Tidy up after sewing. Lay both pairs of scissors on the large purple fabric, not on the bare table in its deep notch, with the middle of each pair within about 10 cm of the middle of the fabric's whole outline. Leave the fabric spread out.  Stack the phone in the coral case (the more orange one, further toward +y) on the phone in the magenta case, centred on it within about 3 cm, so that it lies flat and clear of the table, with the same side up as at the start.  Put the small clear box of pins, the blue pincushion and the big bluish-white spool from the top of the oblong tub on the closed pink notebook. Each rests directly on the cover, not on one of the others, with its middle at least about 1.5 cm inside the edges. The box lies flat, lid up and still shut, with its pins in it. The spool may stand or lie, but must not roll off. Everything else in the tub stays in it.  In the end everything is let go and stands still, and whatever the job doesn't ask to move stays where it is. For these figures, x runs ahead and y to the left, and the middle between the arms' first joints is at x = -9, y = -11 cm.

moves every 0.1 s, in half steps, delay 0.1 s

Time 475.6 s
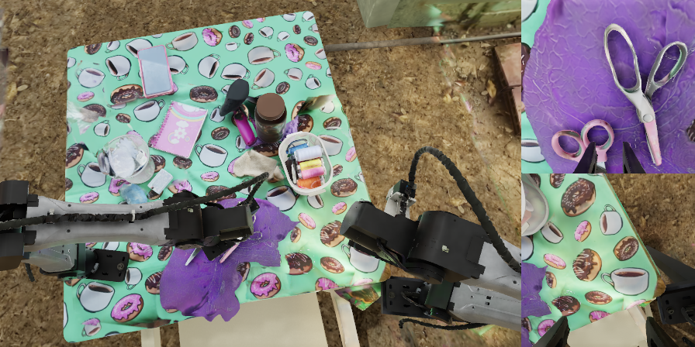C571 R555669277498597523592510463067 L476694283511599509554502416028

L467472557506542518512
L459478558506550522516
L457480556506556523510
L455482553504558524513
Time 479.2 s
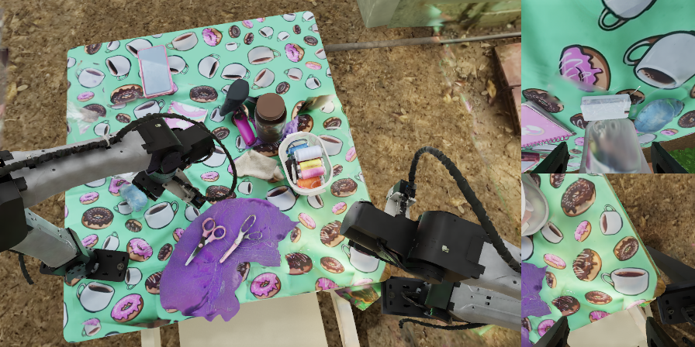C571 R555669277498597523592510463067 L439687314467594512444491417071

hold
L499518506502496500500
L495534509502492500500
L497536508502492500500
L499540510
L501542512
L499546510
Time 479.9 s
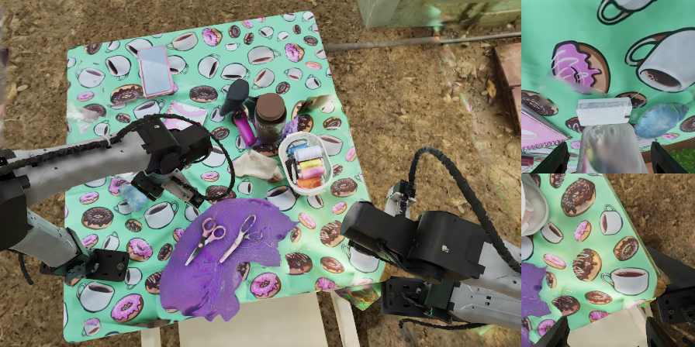C571 R555669277498597523592510463067 L437691315467594512446492416071

L501540510
L503536510
L503532510
L501534508
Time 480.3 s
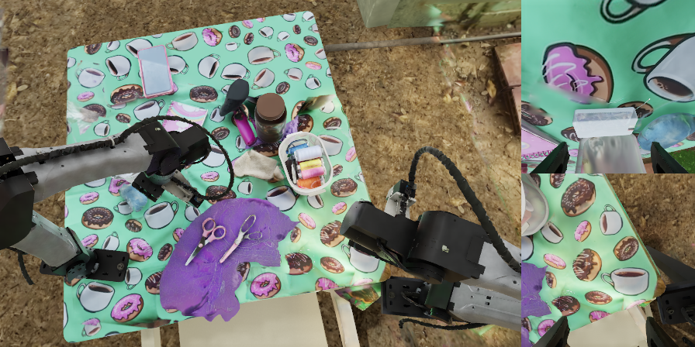C571 R555669277498597523592510463067 L436694315467594512447493415071

L501534506
L501534506
L502528504
L505522506
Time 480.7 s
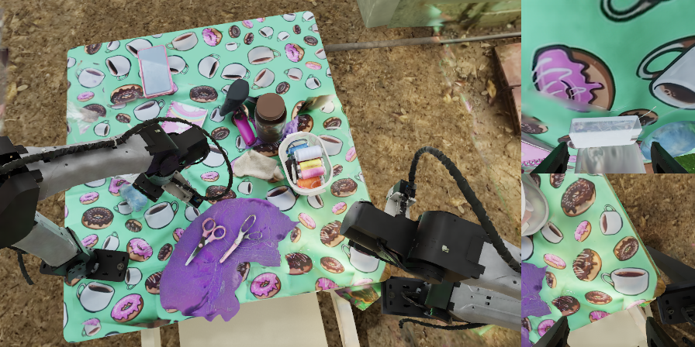C571 R555669277498597523592510463067 L435697316467594512447493415071

L504518504
L504518504
L502516502
L502516502
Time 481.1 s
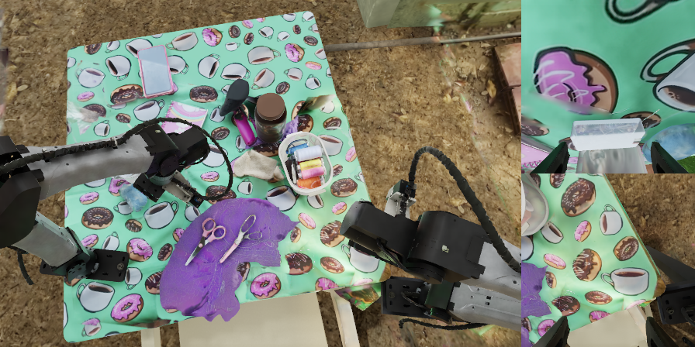C571 R555669277498597523592510463067 L436697316467594513447493415071

L502514502
L502508502
L500504500
hold
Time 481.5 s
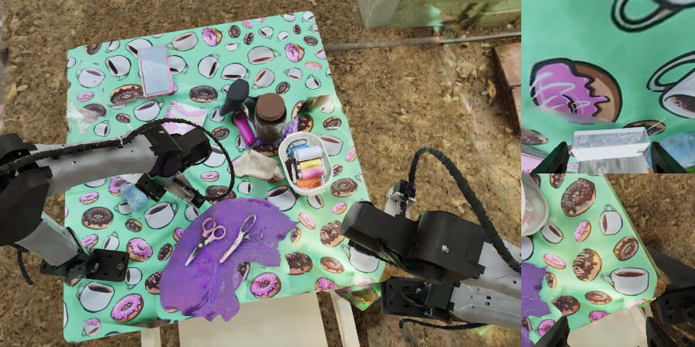C571 R555669277498597523592510463067 L436699316467594512447492415071

hold
hold
hold
L500498500500500500494
L500498500500500500494
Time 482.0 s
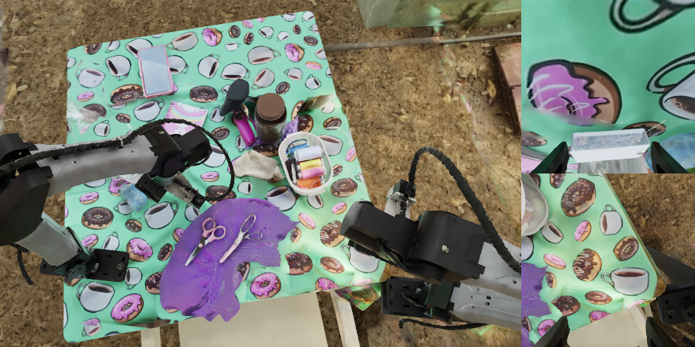C571 R555669277498597523592510463067 L436699316467594512447492415069

L500498500500500500487
L500498500500500500487
L500498500500500500487
L500498500500500500487
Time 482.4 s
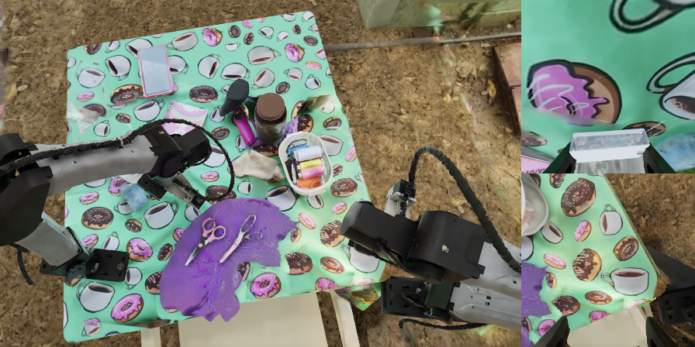C571 R555669277498597523592510463067 L436699316467594512447492416057

L500498500500500500494
L500498500500500500494
L500500500500500500494
L500498500500500500504
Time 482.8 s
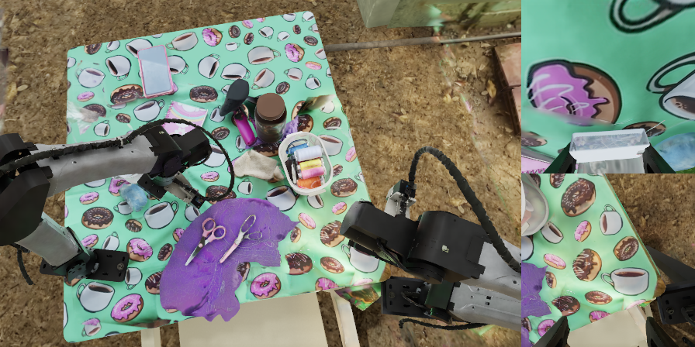C571 R555669277498597523592510463067 L436699316467594512447492416057

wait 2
L502482502500498498500
L502464504
L511456511499484494500
L520454518503470490500
L524468518503456486500
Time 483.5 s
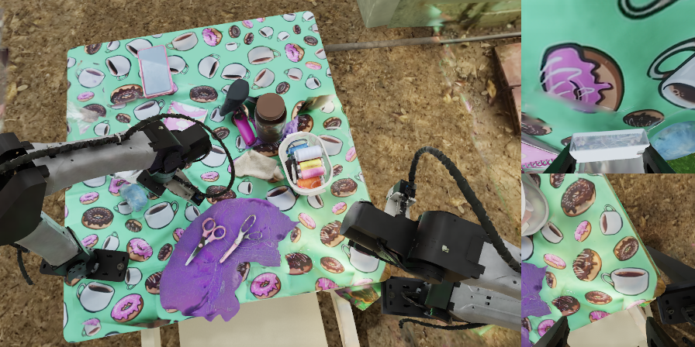C571 R555669277498597523592510463067 L437695319467594512451494413057

L523484514501448486500
L521498510497444488500
L523504510495442488500
L523504510497440488500
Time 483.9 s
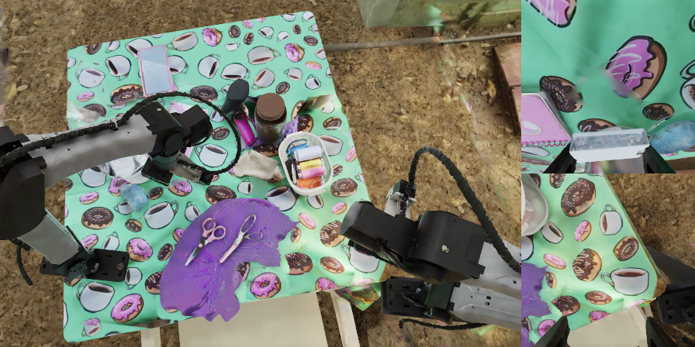C571 R555669277498597523592510463067 L440693323471596506473498404057

L525502510497438488500
L525502512497438490500
L525502512495438490500
L523502512495438490500
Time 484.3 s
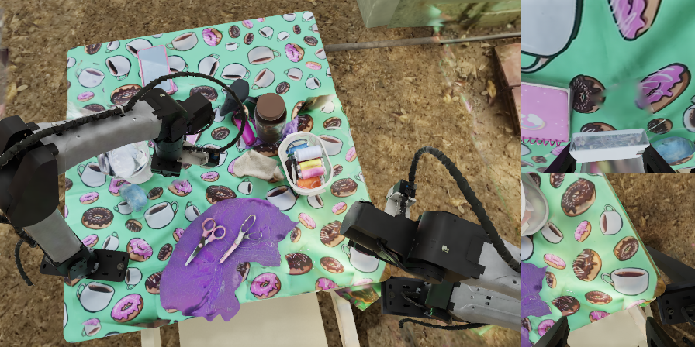C571 R555669277498597523592510463067 L443693326475597498501499400057

L521504510493438493500
L521504510493438493500
L521504510493438495500
L517504510491438495500
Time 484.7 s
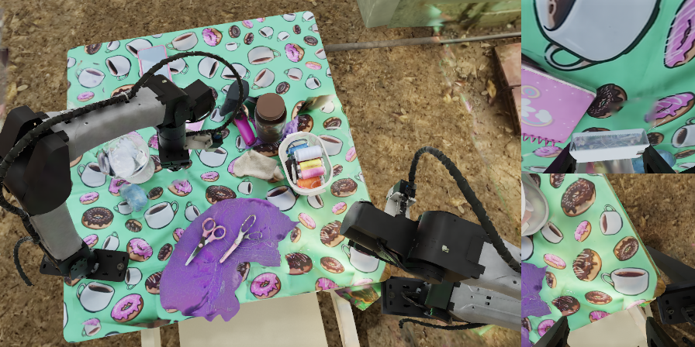C571 R555669277498597523592510463067 L445693330479597491529497404057

L517502512492436497500
L513502515490436499500
L511502513490438499500
L507500513490438501500
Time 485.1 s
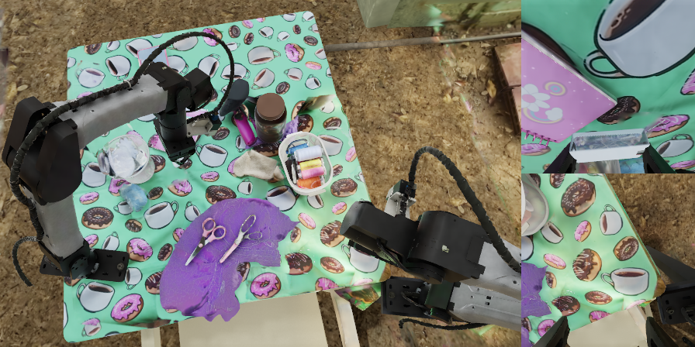C571 R555669277498597523592510463067 L446693334484597483555495417057

L503500514488438501500
L500498516486438503500
L496496518486438503500
L492496517484440506500
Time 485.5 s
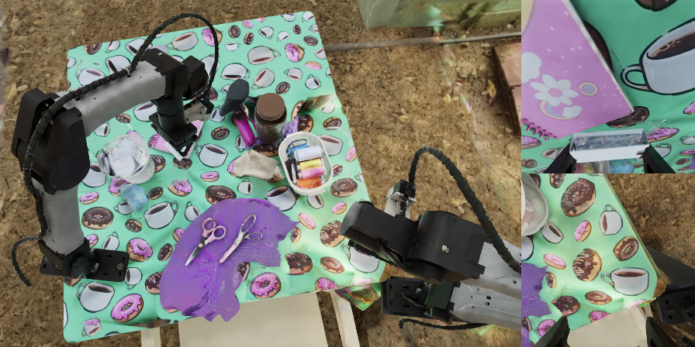C571 R555669277498597523592510463067 L445693338489597476577493436057

L488494517484440506500
L487502515485444508500
L489508511485450508500
L492512505487460507500
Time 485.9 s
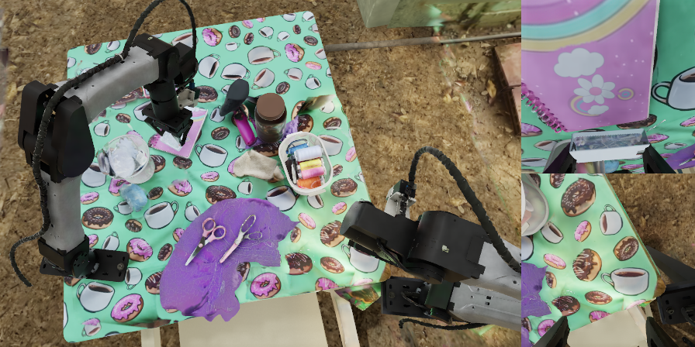C571 R555669277498597523592510463067 L442692343494595470591493459057

L500516496488474503500
L503518494492484501500
L507520493494490501500
L507524493494492501500
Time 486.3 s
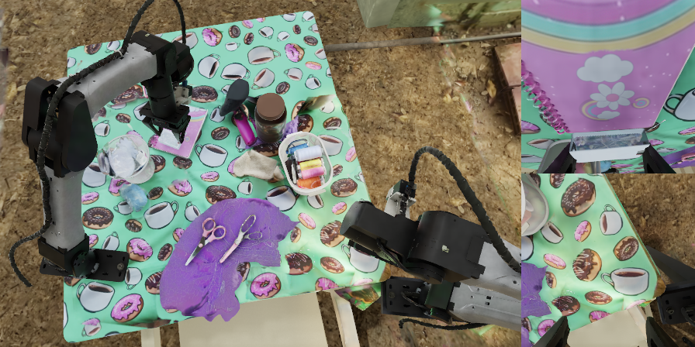C571 R555669277498597523592510463067 L441694344495594467594494468057

L506530495494492501500
L506530495494492501500
L506526495496494500500
L506520495496494498500
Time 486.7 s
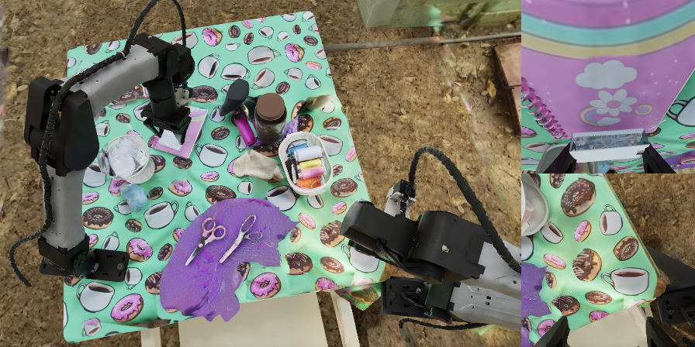C571 R555669277498597523592510463067 L441696344494594466595494469057

L506516495496494498500
L506514495496496498500
L506514495496496498500
L506514495
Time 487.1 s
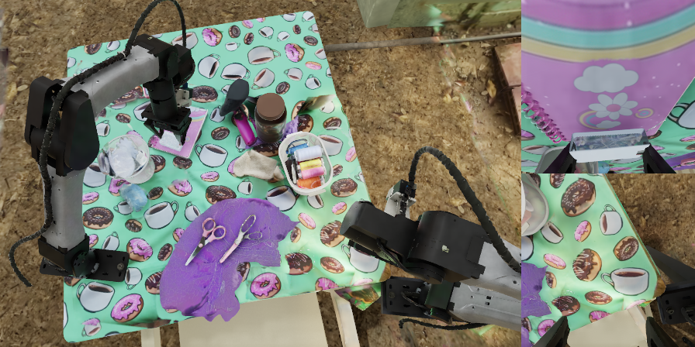C571 R555669277498597523592510463067 L441696344495594466595494469057

L504512496
L502508498
L502504500
hold
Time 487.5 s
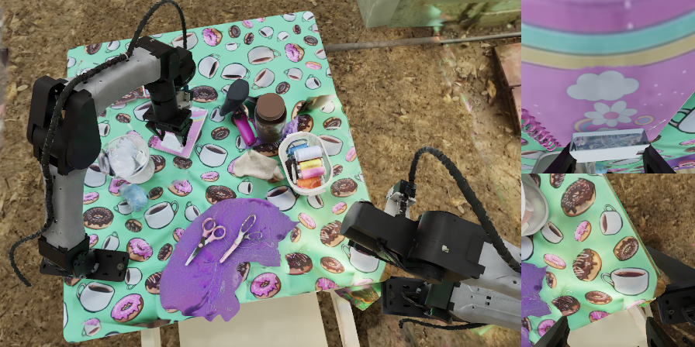C571 R555669277498597523592510463067 L442698343496593464595493471057

hold
hold
L500500500500500500515
L500500500500500500515
L500500500500500500510
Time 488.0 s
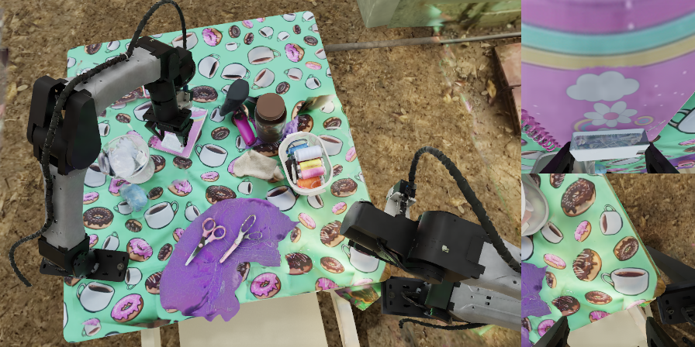C571 R555669277498597523592510463067 L442698343496593464595493471070

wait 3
L500470502
L500442500
L511424489504510498500
L519418472506518495500
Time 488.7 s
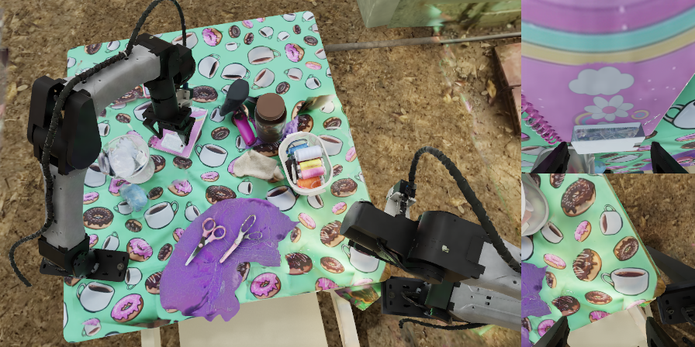C571 R555669277498597523592510463067 L442695344496593464595493471071

L533432447507532491500
L550438435513544487500
L557452426517552486500
L560466434519556484500
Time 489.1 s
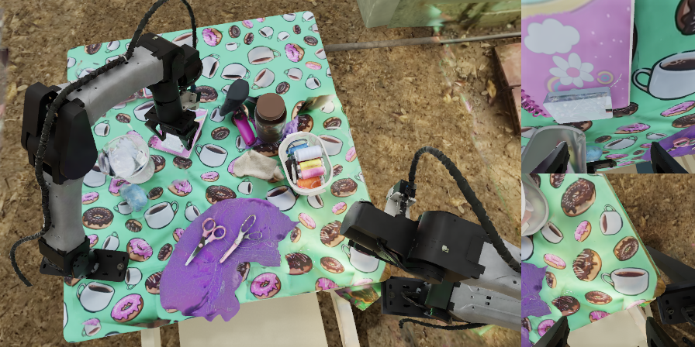C571 R555669277498597523592510463067 L449688334493594467589491455071

L557474444520556482495
L554476453522556482495
L540476460523556484500
L533476467525556484500
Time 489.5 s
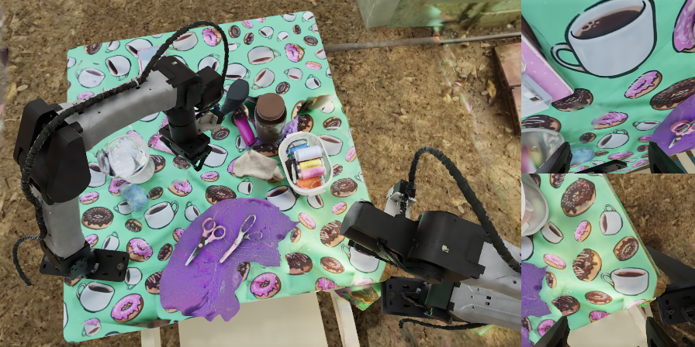C571 R555669277498597523592510463067 L456687324492596472575488435066

L518476474525556486500
L510476477523558486500
L502476482523560486500
L498478484523560488500
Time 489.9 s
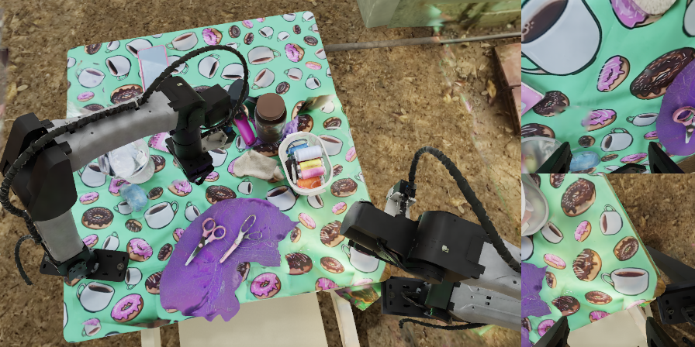C571 R555669277498597523592510463067 L458686317490598482553489416066

L490478485523562490500
L489480487523562490500
L485480489523562492495
L483480492521562492495
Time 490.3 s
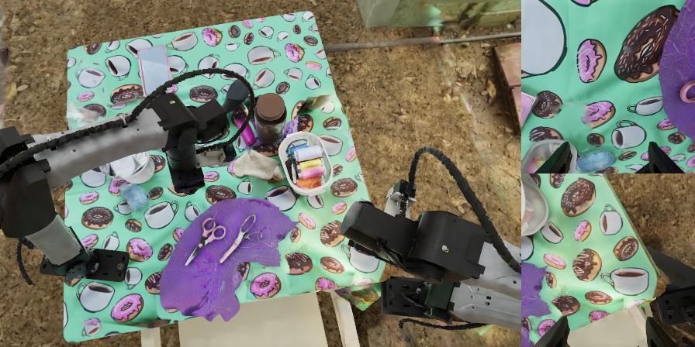C571 R555669277498597523592510463067 L455686312489599490527494404064

L481480494522564494500
L479482494522564494500
L477482492522564496500
L477484492522564498500
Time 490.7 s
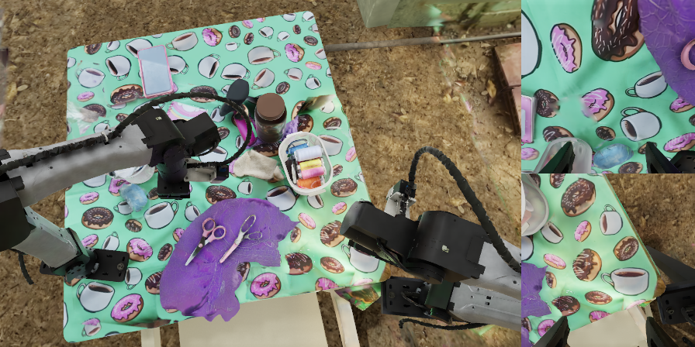C571 R555669277498597523592510463067 L450686308488599499500499400062

L475484492520564500500
L473486495520564500500
L467488495520562502500
L465488495520562502500
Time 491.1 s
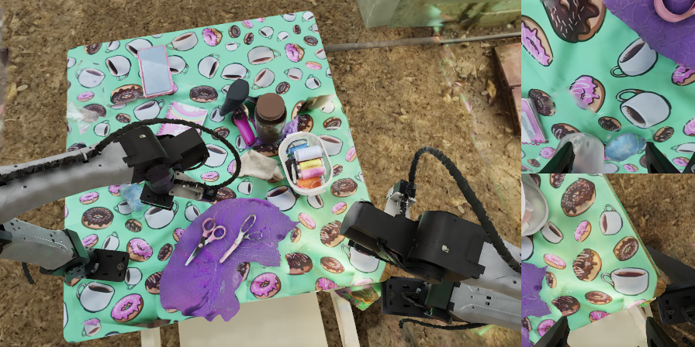C571 R555669277498597523592510463067 L444686305487599508471504404062

L463490496518564504500
L464492498519564506500
L458494498519564508500
L456496498519562508500
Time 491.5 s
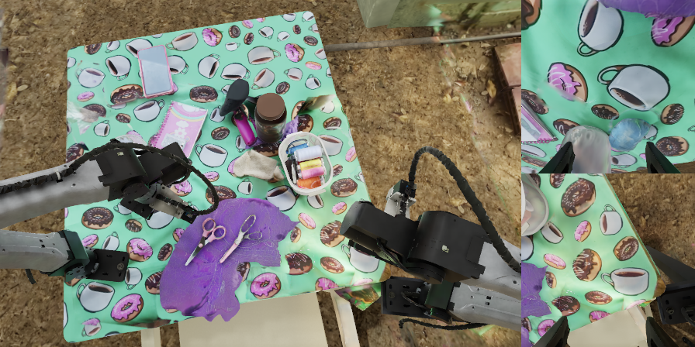C571 R555669277498597523592510463067 L436686302486598517446507416062

L472494503517546504500
L476494504515542507500
L480494506513540507500
L474496503513538507500
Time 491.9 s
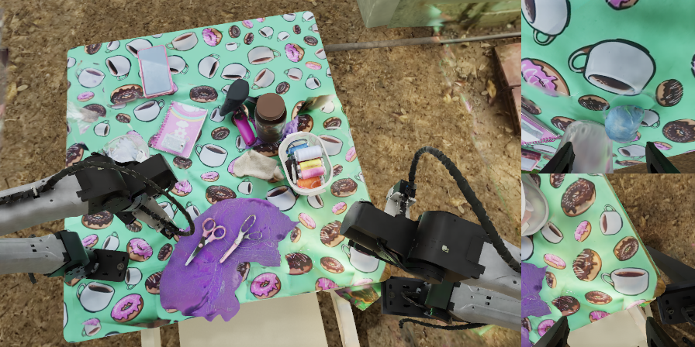C571 R555669277498597523592510463067 L430687301486596524430507429062

L480494502512532503500
L486494503512528503500
L488494505510524503500
L488494505510524503500
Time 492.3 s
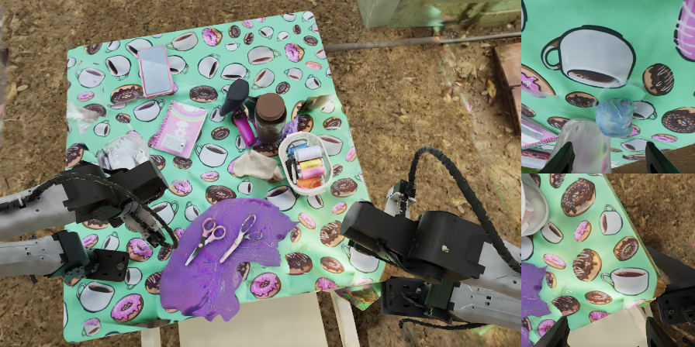C571 R555669277498597523592510463067 L426688300486595528421506439062

L488494503510522503500
L488494503510522503500
L488496503508520503500
L494494505508516501500
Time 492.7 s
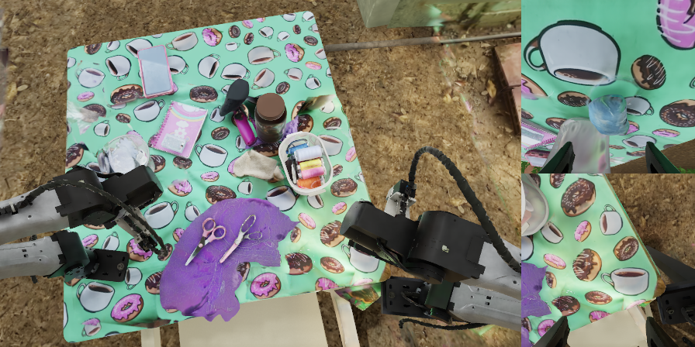C571 R555669277498597523592510463067 L423688300486594530417505444062

L499494506508512499500
L501492506508508497500
L503494506506506497500
L503492506506506497500
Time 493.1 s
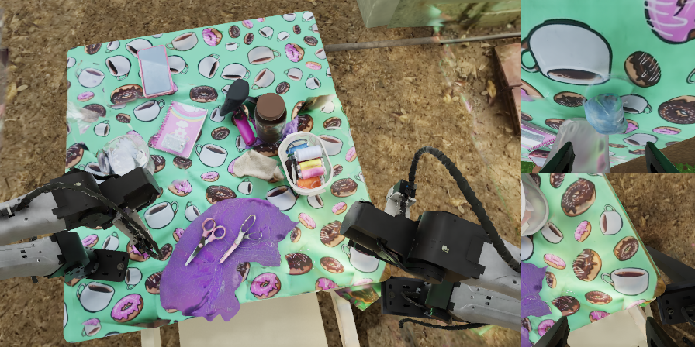C571 R555669277498597523592510463067 L422688300486594531415505448062

L503492506506506497500
L503494506506504497500
L502496504
hold
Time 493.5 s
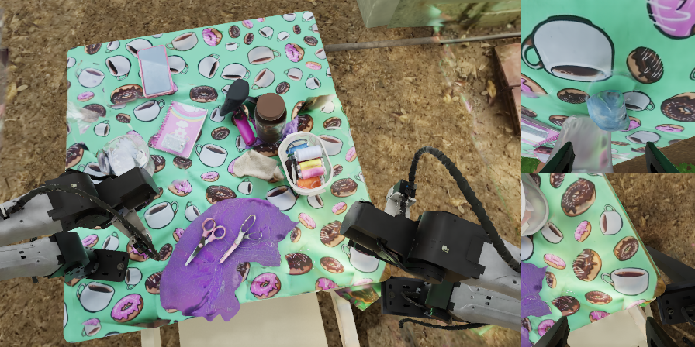C571 R555669277498597523592510463067 L423687300488593533414507449062

hold
hold
hold
L498520504500506500506
L497536508500510500506
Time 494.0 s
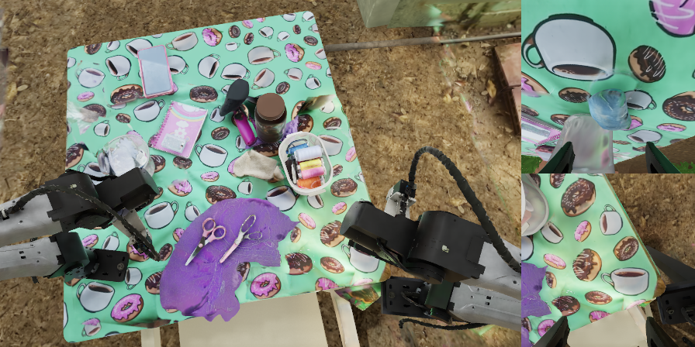C571 R555669277498597523592510463067 L423688300488593534413507450064

L497534508500508500500
L503528514502506498500
L510524517501504494500
L506528516
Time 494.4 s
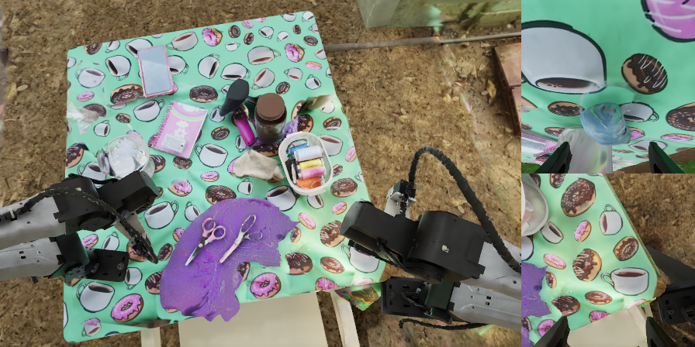C571 R555669277498597523592510463067 L422693301489593535411506454067

L503524514
L507520511
L507518509
L505518508
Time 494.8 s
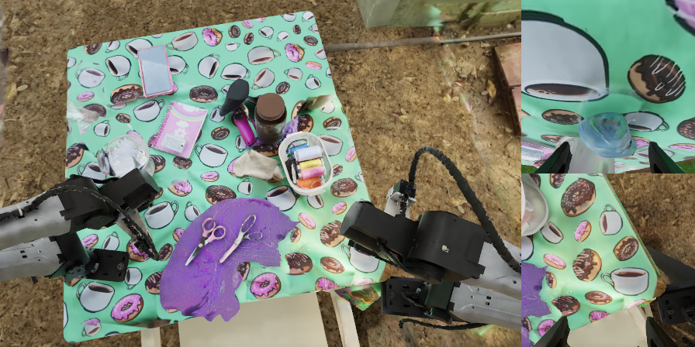C571 R555669277498597523592510463067 L421696303489593536411507455067

L503520508
L501518508
L503514506
L504508504
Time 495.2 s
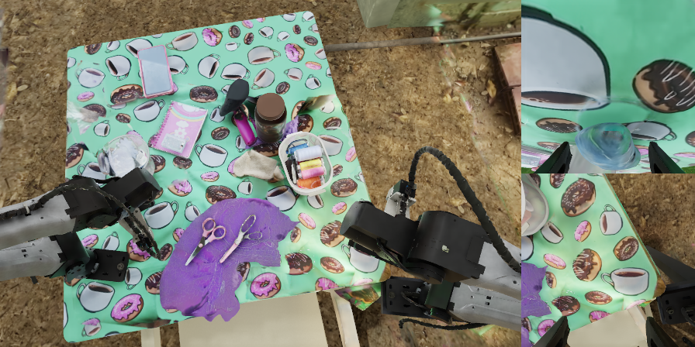C571 R555669277498597523592510463067 L421699304489593536411507455067

L504504500
L502504498
L502504498
L502504498
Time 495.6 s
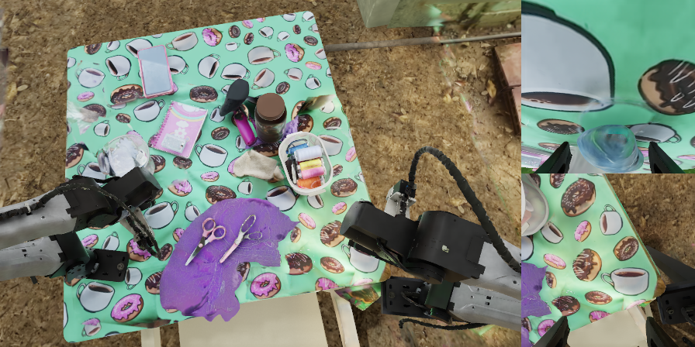C571 R555669277498597523592510463067 L421699304490593536411508455067

hold
hold
L500500500500500500494
L500500500500500500494
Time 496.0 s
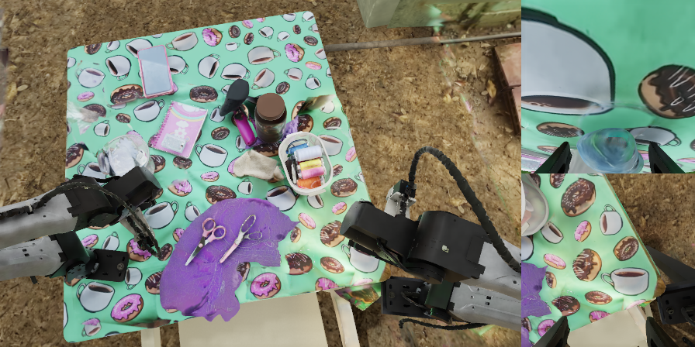C571 R555669277498597523592510463067 L422699304490593535411507455065

L500500500500500500487
L500498500500500500487
L498500500500500502487
L498500500500500502487
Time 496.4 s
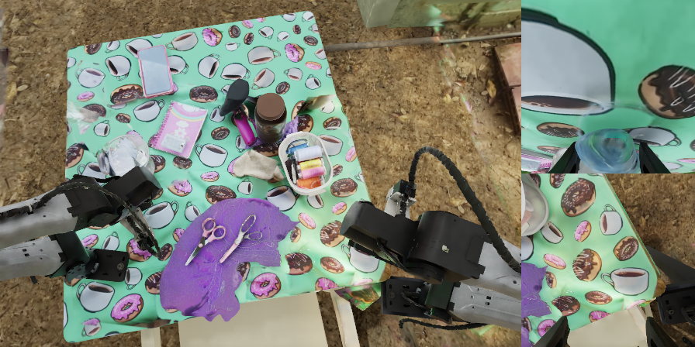C571 R555669277498597523592510463067 L422699304490593535411507455047

L500498500500500500487
L500498502500500500487
L500498502500500500487
L500498502500500500494
